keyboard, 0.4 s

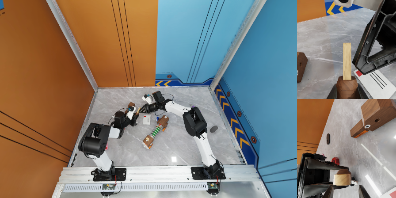R -68 804 520, -88 47 -6, 40 81 43, 36. L -107 823 502, 58 38 72, 79 -6 -60, 25. Camera 892, -1 78 63, 100 2 0

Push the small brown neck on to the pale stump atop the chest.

R> a8 f5 x1 L> r2 x25
